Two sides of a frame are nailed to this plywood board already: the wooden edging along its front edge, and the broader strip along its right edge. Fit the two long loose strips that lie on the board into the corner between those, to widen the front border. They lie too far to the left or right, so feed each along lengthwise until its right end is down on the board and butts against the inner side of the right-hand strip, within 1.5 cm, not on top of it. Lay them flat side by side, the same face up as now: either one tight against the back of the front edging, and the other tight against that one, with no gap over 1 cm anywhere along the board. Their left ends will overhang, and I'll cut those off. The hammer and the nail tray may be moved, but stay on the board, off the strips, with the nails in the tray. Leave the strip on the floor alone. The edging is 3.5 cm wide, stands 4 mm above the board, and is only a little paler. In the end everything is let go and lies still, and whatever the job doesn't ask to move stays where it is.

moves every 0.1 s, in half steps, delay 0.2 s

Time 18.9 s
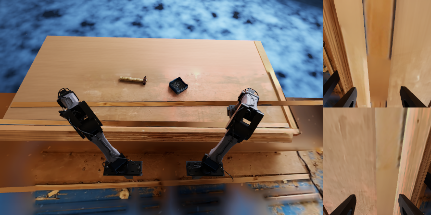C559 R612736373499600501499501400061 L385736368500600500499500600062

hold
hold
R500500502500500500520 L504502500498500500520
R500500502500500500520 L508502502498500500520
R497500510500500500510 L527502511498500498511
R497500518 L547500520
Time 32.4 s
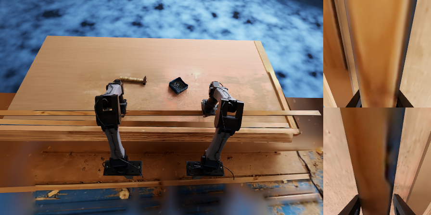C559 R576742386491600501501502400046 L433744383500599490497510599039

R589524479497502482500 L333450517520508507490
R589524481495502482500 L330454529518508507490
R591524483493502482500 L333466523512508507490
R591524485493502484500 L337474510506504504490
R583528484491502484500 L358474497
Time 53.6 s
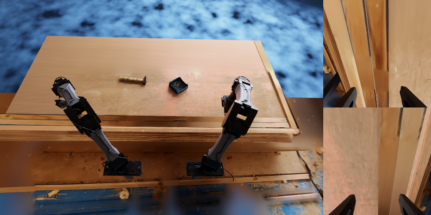C559 R602726383499600500500500400062 L381726377499600500507501600063

L502510502
L502510502
L502510502
L502508502
L502508502
L502508502
L502508502
L502508502
L502508502
L502508502
L502508502
L500508502
L500504502
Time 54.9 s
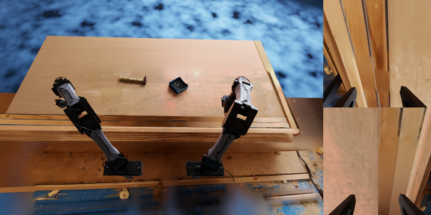C559 R602726383499600500500500400062 L381726377499600499508501600063

hold
hold
hold
hold
hold
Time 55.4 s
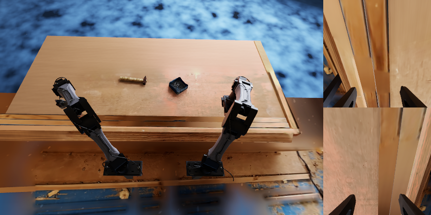C559 R602726383499600500500500400062 L381727377499600499508501600063

hold
hold
hold
hold
hold
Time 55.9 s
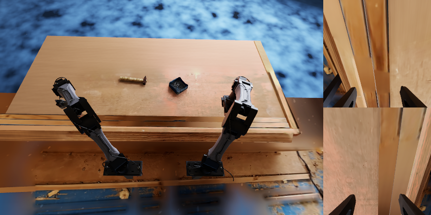C559 R602726383499600500500500400062 L381727377499600499508501600063

hold
hold
hold
hold
hold
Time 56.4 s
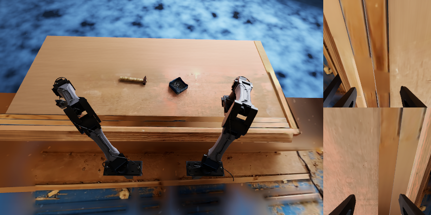C559 R602726383499600500500500400062 L381727377499600499508501600063

done
